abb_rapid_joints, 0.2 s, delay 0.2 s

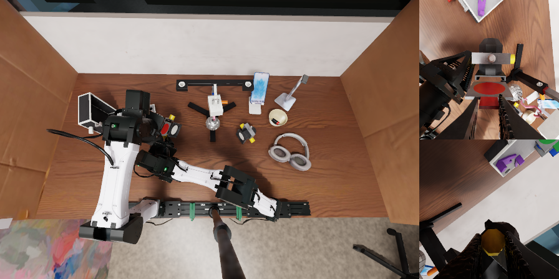R joints 71 129 98 -16 53 -103, 309 228 138, 89 13 -44, 15 82 55, 22. L joints -7 79 90 -77 3 -70, 292 214 281, 40 -8 -91, 82 -41 40, 19. Camera 26 39 902, 33 -2 -94, 0 -100 2
T_ROB_R: MoveAbsJ [71.4,129.0,98.3,-15.5,52.9,-102.6], vmax, fine, tool0;
T_ROB_R: g_MoveTo 21.8;
T_ROB_L: MoveAbsJ [-6.5,78.8,90.2,-77.3,3.1,-70.3], vmax, fine, tool0;
T_ROB_L: g_MoveTo 19.0;

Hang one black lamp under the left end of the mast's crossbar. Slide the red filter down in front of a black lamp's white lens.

T_ROB_R: g_MoveTo 0.0;
T_ROB_L: MoveAbsJ [-8.0,79.2,86.3,-73.2,2.7,-71.5], vmax, fine, tool0;
T_ROB_L: g_MoveTo 0.0;
